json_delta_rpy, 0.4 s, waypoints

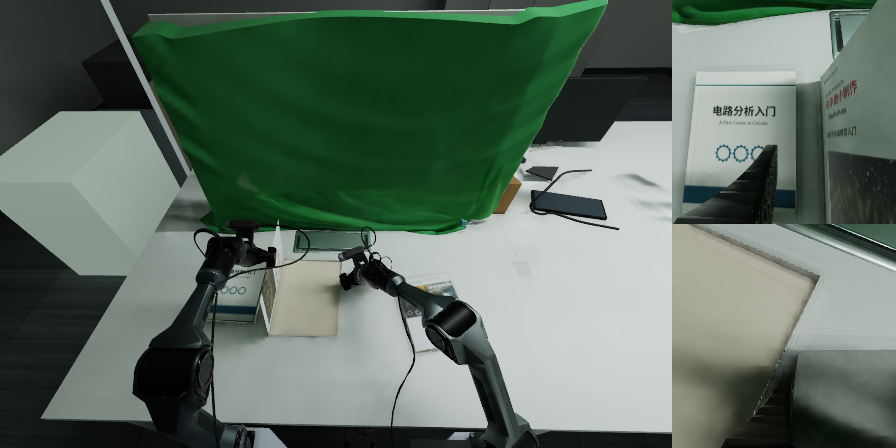R 475 -4 33, 48 18 -86, 39 -92 3, 82. L 426 295 209, 50 -1 -86, -3 -100 0, 90. Camera -71 48 906, 67 2 -74, 1 -100 -1

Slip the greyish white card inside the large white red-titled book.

{"right": {"position": {"x": -101.8, "y": 120.0, "z": 40.8}, "rotation": {"roll": 6.4, "pitch": -9.9, "yaw": 25.1}, "grip": 0.75}, "left": {"position": {"x": -0.2, "y": 0.0, "z": 0.1}, "rotation": {"roll": 0.1, "pitch": 0.0, "yaw": 0.0}, "grip": 0.90}}
